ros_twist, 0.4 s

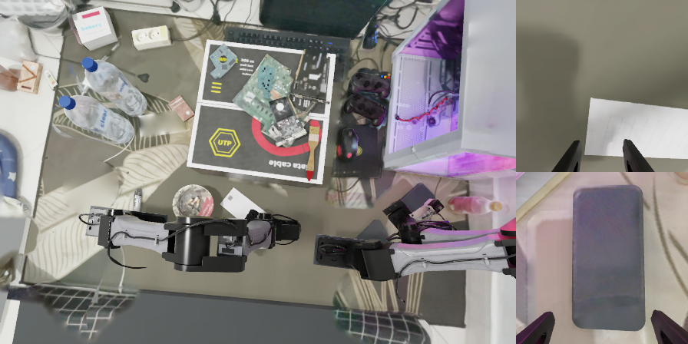R 127 -532 39, 35 -30 -89, -68 -74 -2, 92. L 35 -47 34, 0 5 -100, 40 92 5, 40. Camera 105 -25 1028, 10 0 -99, 13 -99 1

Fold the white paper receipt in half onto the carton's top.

right_twist: {linear: {x: 0.001, y: -0.001, z: -0.016}, angular: {x: 0.00, y: 0.00, z: 0.00}}
right_gripper: {position: 0.092}
left_twist: {linear: {x: -0.003, y: 0.001, z: -0.016}, angular: {x: 0.00, y: 0.00, z: -0.02}}
left_gripper: {position: 0.041}
